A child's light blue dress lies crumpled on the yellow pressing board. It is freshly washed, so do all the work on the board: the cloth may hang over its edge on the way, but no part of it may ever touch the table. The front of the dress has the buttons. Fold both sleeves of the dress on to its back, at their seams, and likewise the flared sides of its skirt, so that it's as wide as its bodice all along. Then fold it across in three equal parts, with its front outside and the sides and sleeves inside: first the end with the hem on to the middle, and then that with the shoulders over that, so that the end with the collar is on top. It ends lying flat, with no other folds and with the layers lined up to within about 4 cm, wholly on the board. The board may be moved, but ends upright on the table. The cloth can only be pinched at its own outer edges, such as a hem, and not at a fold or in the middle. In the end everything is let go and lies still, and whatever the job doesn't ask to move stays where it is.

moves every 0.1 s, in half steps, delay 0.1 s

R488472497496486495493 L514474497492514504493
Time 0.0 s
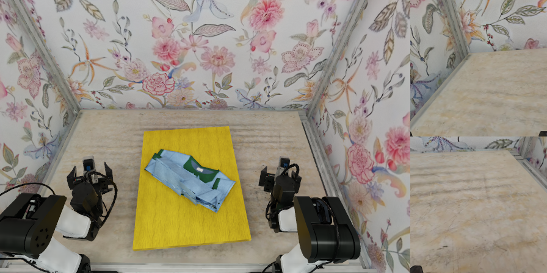C549 R571695382524530592597493477093 L396684381464506593591524533093

R476442493491472492493 L525448495484526509493
R462416491487460487490 L538422494480538511489
R456414494483456486493 L544428499473544515492
R451442491471452483490 L552466499456550518489
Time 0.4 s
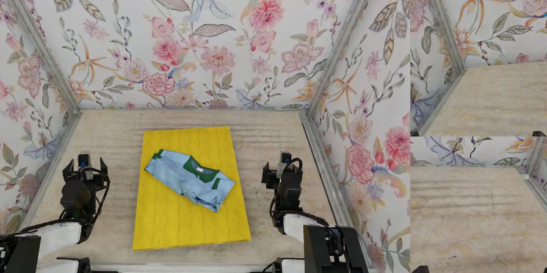C549 R569681381516526595599489487082 L399669379473502596593526525081

R449466482461450483493 L556490497446552519493
R446474476461450483490 L560494490446554519490
R443468473464448482493 L565484486452554518493
R437466472467448485491 L568478481455554516491
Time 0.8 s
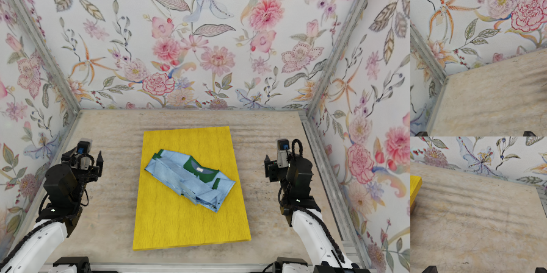C549 R562668381497534594597480510069 L405659380494516598593537499068

R437464472470448484494 L568474478461554515494
R435464468471448485493 L568474474464552514493
R432466466472448484495 L570478472464552514495
R430470464472448484493 L571482471465552515493
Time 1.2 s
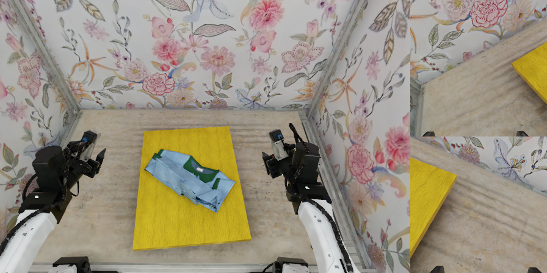C549 R554658379480544588590473534060 L414652378515533593586542471059

R425476464472448484495 L574480470467552514495
R425478461471448485493 L576478467468552515493
R427476462473448486495 L577476465469552513495
R428472460474448485493 L575474461469552513493
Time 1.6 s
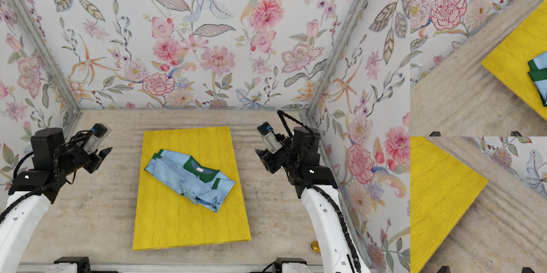C549 R544651377465554576576470557051 L424648377532548582574542447050

R429470459474448485495 L573474460469552513495
R430470457474448485493 L571472459469552513493
R432470454474450485495 L570474458470552511495
R452488457478464490500 L550486462477538506500
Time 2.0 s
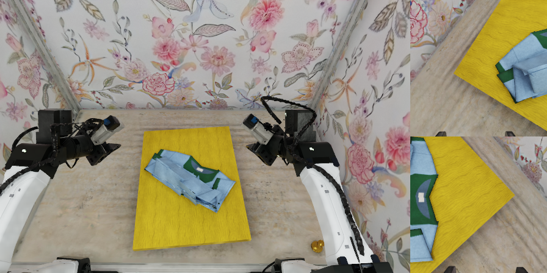C549 R533643375453563562558469575042 L435642375545561565555539426042

R457490456477466491495 L544488460477534506495
R460492459477468491495 L543486459478532507495
R458484466478468493500 L545476465481534506500
R466492468483476496500 L533484469484526502500
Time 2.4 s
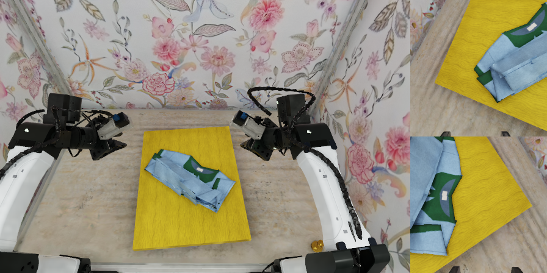C549 R527639372449570550543471585037 L441640372551569551540533415036

R473496465483478496495 L527490468484522502495
R476496467485480497495 L526490469486520500495
R475490473487480498500 L528484473488520499500
R475494476487482498500 L526484476489518498500
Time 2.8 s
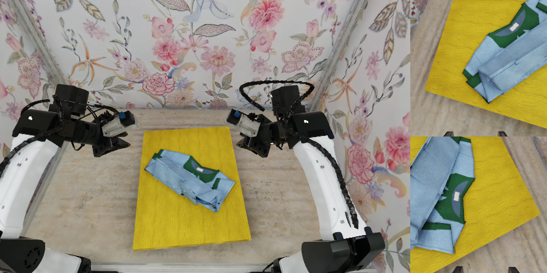C549 R523636370447573543534472590032 L445638370553574542531530410032

R476496474486484500500 L523486477489516498500
R476496474486484500500 L523486477489516498500
R476494474486484500500 L523486477489516498500
R480496477488486499500 L522488479489514498500
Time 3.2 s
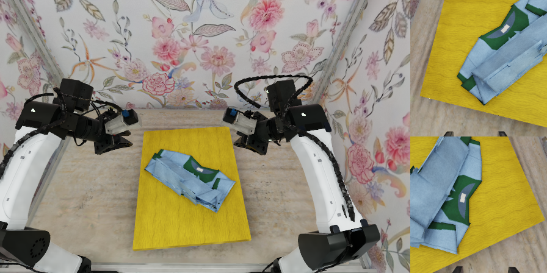C549 R521635369446575538528474592032 L447637369554576537526527407032

R484500477487490501500 L517490478492512497500
R490504479489492502500 L513492480493508496500
R491504482489494502500 L511494481495506494500
R491502484491494503500 L510492485496506495500
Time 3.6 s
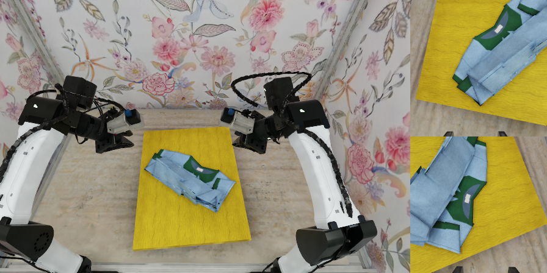C549 R520634368446577535525475594032 L448637369554577534522525406032

R490502486491494503500 L510490485496506495500
R491502489493496503500 L510490485496506495500
R494502491 L510492490497504493500
R496500495 L507496493498504496500
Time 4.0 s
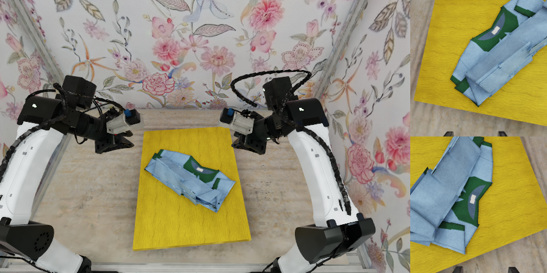C549 R519634367445577531523478595032 L449636367555577532521524405032

L503500495
hold
hold
hold
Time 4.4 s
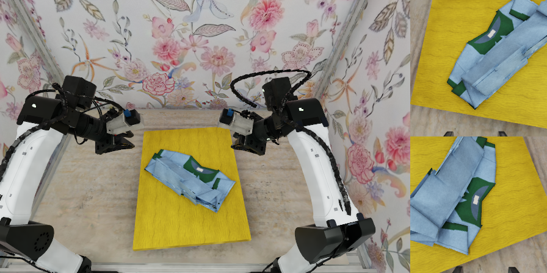C549 R519634366444577530523479595032 L449636366557577531520523405032

hold
R497514501496514502500 L507514512499504502500
R493528500492530504500 L514528522499508504500
R493540500488544507500 L521540529499510504500
R497536505491554506500 L522546535499512504500
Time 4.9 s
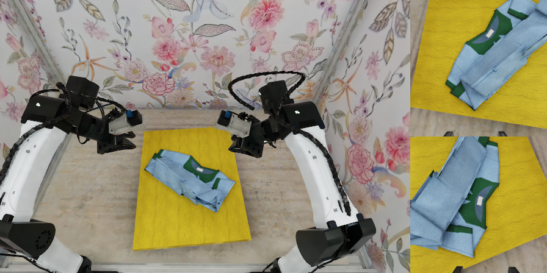C549 R517638365444578529527484595032 L451638367557577528518522404032

R501528513494560508500 L520548535501512506500
R502528518494562508500 L520548538501512506500
R504530522493564507500 L521550536500512507500
R504532522493564507500 L521550536500512507500
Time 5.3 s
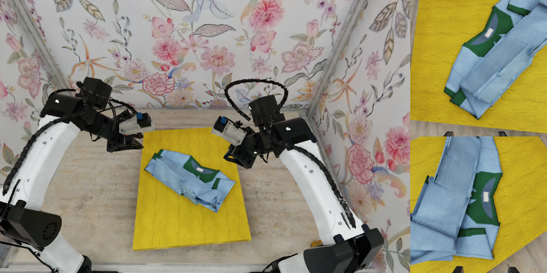C549 R515645363450579534548493587032 L454644372557579523511521403032

R504532522496564507500 L520552535500512507500
R506532519496564507500 L519550537503512507500
R506530519496566507500 L519548537503512507495
R507528522496566509500 L519548537503512507495
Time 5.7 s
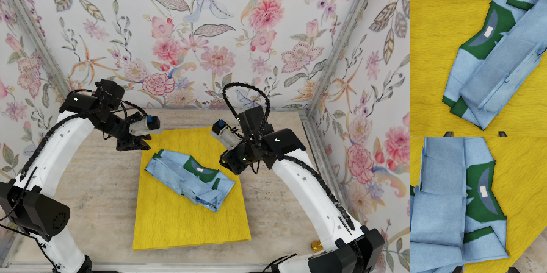C549 R513652363458582539569501573032 L458652376556581518503520402031

R506530519496566509500 L519548537502512508500
R508530520496566509500 L519544537503512507500
R508530517497566508500 L517540538504514508500
R506530519497566508500 L517540538504512508500
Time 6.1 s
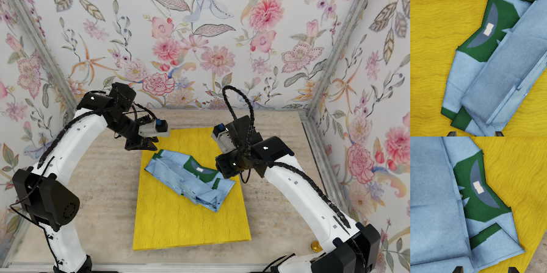C549 R512659363466584542585508552032 L462660381555583512496517402028

R508534517497568508495 L517540538504512508500
R508538520496568507495 L517544536503512509500
R508544520494568505500 L515546535503512509500
R508546520494566505500 L515546535503512509500
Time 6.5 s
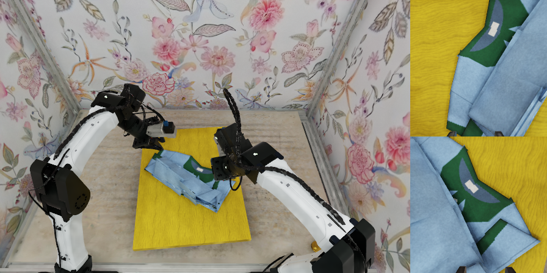C549 R511664363474586545595514528028 L466666385554584508489517402028

R509546516494566505500 L512548535502512511500
R510544514494566505500 L512548535502512511500
R512530515498550503500 L506534523500508510500
R513530516499548502500 L502534516499508512500
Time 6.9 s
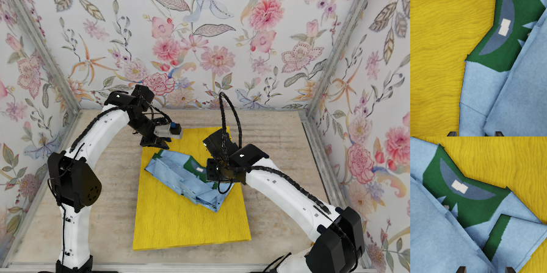C549 R509671362483589543598518501028 L469673391553584505482518403028

R514528515500544500500 L500530514499508512500
R512530511500542500500 L502532516500508510500
R514522512501534498500 L498530511498504511500
R517518511502530497500 L496530507496504509495
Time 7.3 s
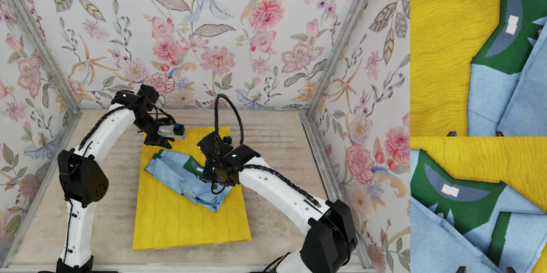C549 R509675363488590541597520484028 L471676394552585504477518404028

R517518511502528497500 L496524509499502509495
R515518510503526495500 L496524509499502509500
R515518510503526495500 L497526508496502509500
R515518510502526494500 L497528508496504509500
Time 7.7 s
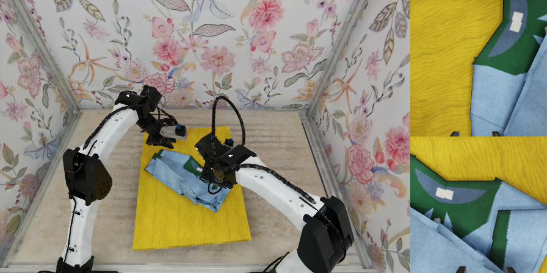C549 R508677362490591540594522474028 L472678395552586503475518405023

R515518510502526494500 L496530507496504509500
R518512510504520493500 L492526502496502509500
R518504510506516495500 L490518500496500509500
R519500511507512493500 L491514499497500508500
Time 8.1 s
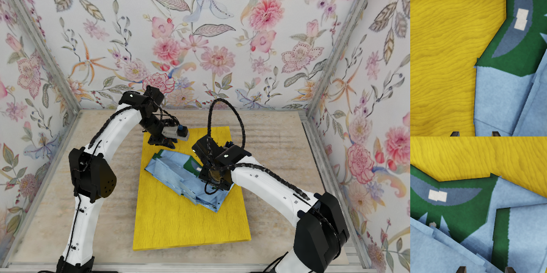C549 R508680362492592538592521467028 L473681396551586501473517405023

R519500511507510493500 L491512499497500508500
R519500511508510491500 L489516498497498508500
R519500511508508491500 L489514498497498508500
R516500508507506493500 L491514499497498508500
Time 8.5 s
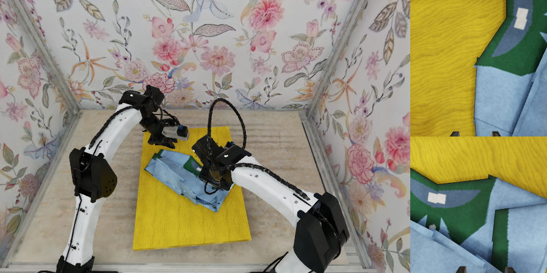C549 R509680363494592539591521465028 L473681396550587501472517406023

R514500505503504495500 L492512497497498505500
R508502503 L495510497
R504500501 L498506499
L498504499
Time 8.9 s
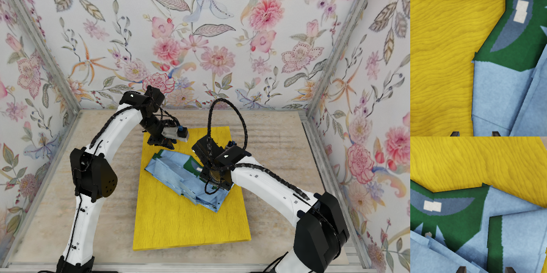C549 R510680364497591541591520463028 L472682396548588501472516405023

hold
hold
hold
hold
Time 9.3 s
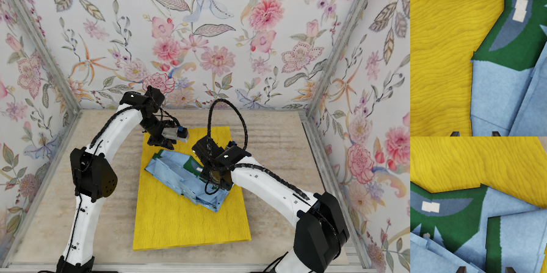C549 R510680364497591541591519463028 L472682396548588500472516405023

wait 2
R503522507500506500500 L521522502507504497500
R505546513500510500500 L540544501512508496500
R503544514500510500500 L539534503513508495500
R502542516502510501500 L537500513523508491500
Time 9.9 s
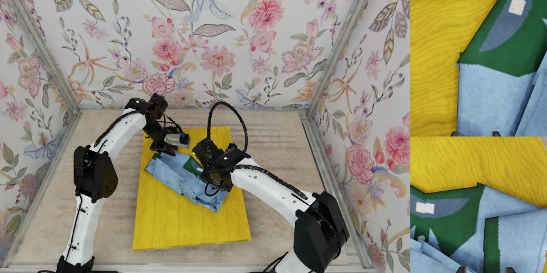C549 R511684363498591541590519461028 L474692394546589495470511405023

R498536521503508502500 L533484522525506488500
R500538517503506499500 L526494515520504492500
R500536514 L524502514516504494500
R499526512 L523502513513504495500
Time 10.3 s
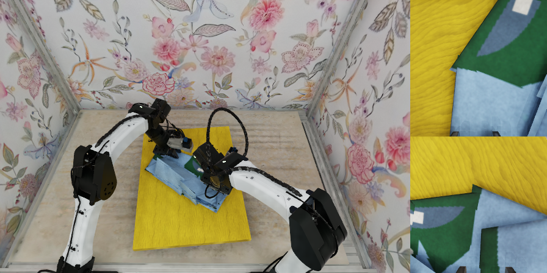C549 R511689364499591541589520459028 L476694394547588499469516406023

R498516511 L522500510511504495500
R499510509503502499495 L520500509509504497495
R500510507501502498495 L520500506508504496495
R501510506499502497494 L520500506508504496494
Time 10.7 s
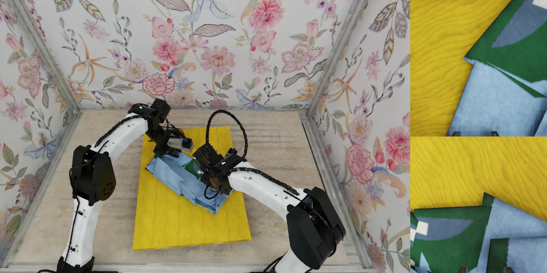C549 R511690365498591542589521459025 L476694395548588501469518407020

R501508506499502497494 L517500507507504497494
R501506506498502499494 L517500507507502497494
R501502506500500500494 L513500506507502497494
R499500504502500501494 L502502504503500499495
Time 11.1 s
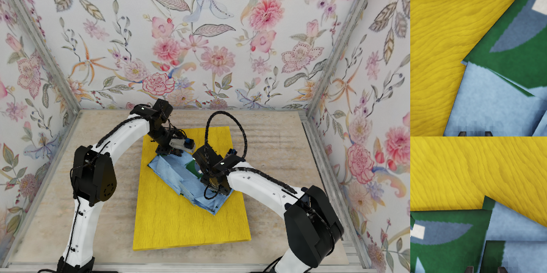C549 R511692365500591541589519458016 L478694395549587503468521408012

R498498503502500501495 L498500503500500500495
R497500501500500500495 L498500503500500500495
R498500499500500500495 L498500503500500500495
R498500499500500500495
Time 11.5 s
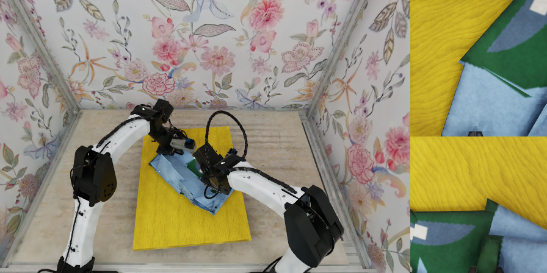C549 R511692366500591542588520458013 L479694396550587504468523408000

R500498500500500500507 L495502497
L495500497
R505474496505502496500 L497500498499500502507
R510456492509502494500 L498500496
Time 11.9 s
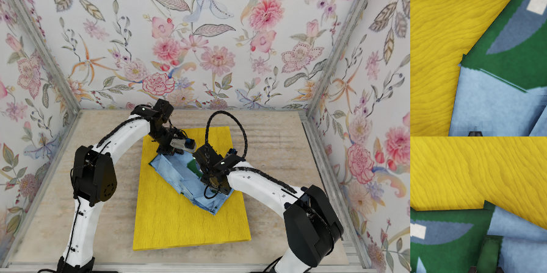C549 R511692366500591542588520457013 L479694396550587504468523408000

R513442492512504493500
R513434487512504496500
R516436487511506498500
R516446487509506497500
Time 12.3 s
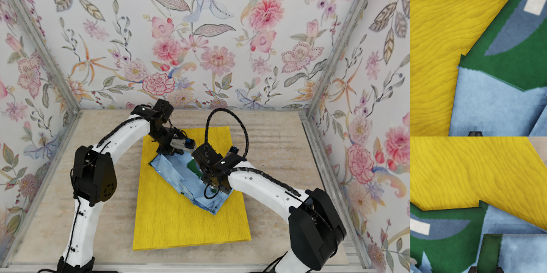C549 R513687365503589545588519457013 L479694396550587504468522408000

R516456487507504497500
R513462487507504497500
R513464487506504499500
R510462490507502500500
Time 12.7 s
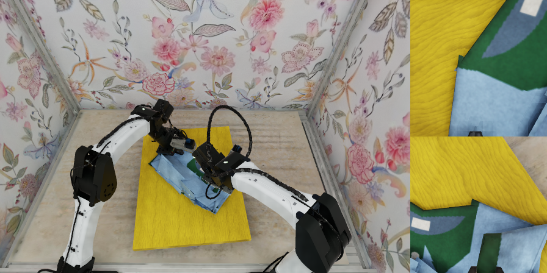C549 R515683364506588547587518455013 L479694396550587504468522408000

R510460490507502500500
R508462491507502500500
R506468492
R503474495
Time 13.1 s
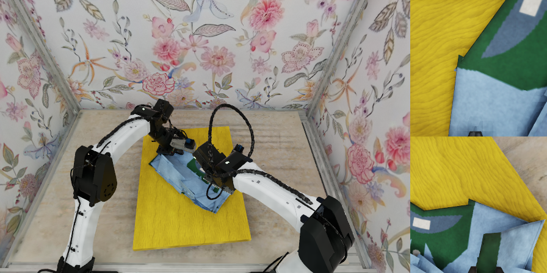C549 R516680363508587548587518454013 L479694396550587504468522408000

R502478494
R501478496
R501478496
R502480497
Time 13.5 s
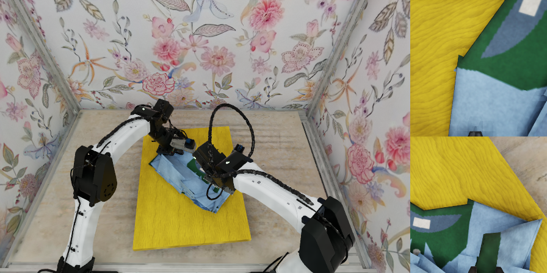C549 R516679363508587549587518454013 L479694396550587504468522408000

R501486498
R501494498
hold
hold
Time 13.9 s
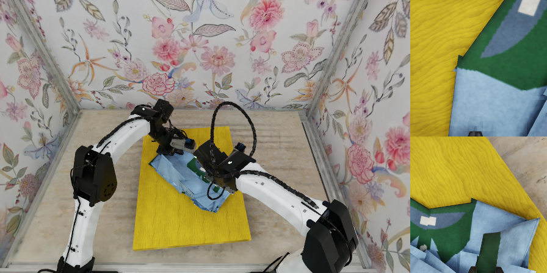C549 R516677363507586550587520454013 L479694396550587504468522408000

hold
hold
L508496506500506500514
L518494510500512500511
L519494511500514500506
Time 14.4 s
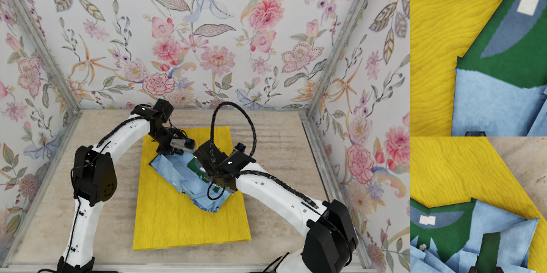C549 R517677363507586550587519454013 L479693396549587503467522408008

L521502505498516499511
L518504498496516499511
L520500499496516499506
L517500497497514498500
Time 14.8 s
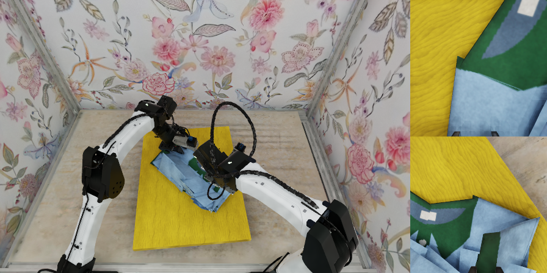C549 R517677363507586550587519454012 L481693399549587501461523411021

L513506492495510497500
L509514487494508498500
L511514491495506497500
L513512495496506495500
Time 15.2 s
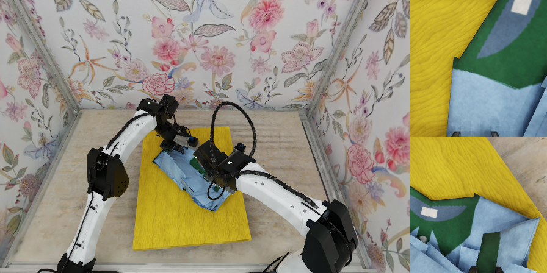C549 R517677363507586550587519454012 L482693399548588499457523412021

L512510496496504495500
L512510496496504495495
L513510495496504495495
L512510496496504495494
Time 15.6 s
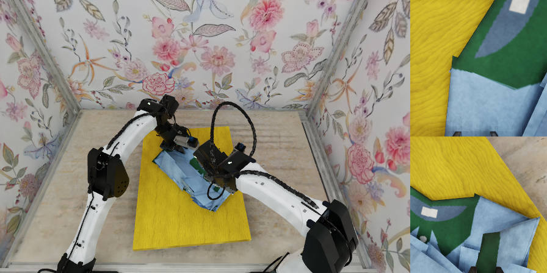C549 R517677363507586550587519454012 L482693399548588499457522413019

L512508496496502495494
L512508496496502495494
L511508498498502496495
L508508498499502497495
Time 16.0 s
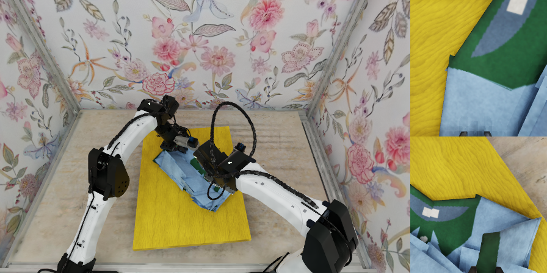C549 R517677363507586550587519454012 L482694398549587497456522413011

L507506500499500497495
L504506501500500500495
L502506501
L499504502
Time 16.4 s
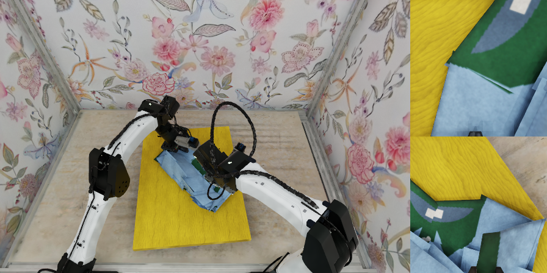C549 R517677363507586550587519454012 L484694398550586497456522413000

L497504501
L497504501
L497504501
L498504499
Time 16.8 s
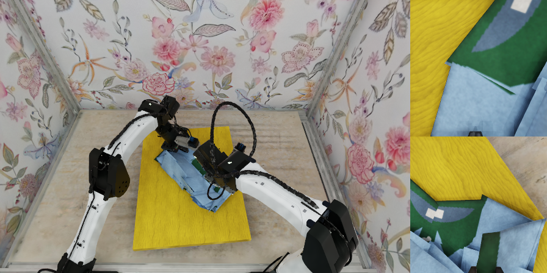C549 R517677363507586550587519454012 L484694398550586497456522413000

L498504499
L498504499
L498504499
L498504499
L498504499
L498504499
L497504501
L497504501
L498504499
L498504499
L497504501
L497504501
L498504499
L497504501
L497504501
L497504501
L495506497
L490506493500496500500
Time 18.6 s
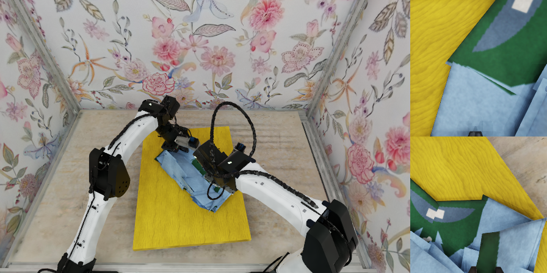C549 R516677363507586550587519454012 L484694398550586497456522413000

R505500496502500501500 L485508490
R509498494504502505500 L482508488499494502500
R514496490505504506500 L477508484498492503500
R519494486507504507500 L470508480495490504500
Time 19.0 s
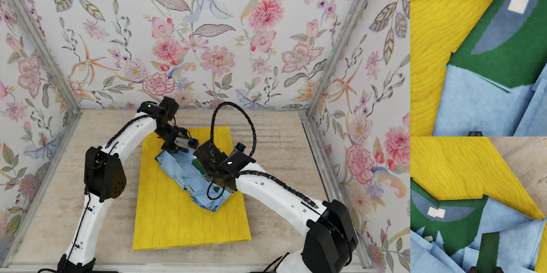C549 R516677363507586551586520454012 L484694398552586500458525413000

R523492484509506511500 L464508475494488505500
R526494484509508511500 L458508474493486507500
R528498483510508514500 L449508468492484509500
R530500484512510515500 L441508462490482510500
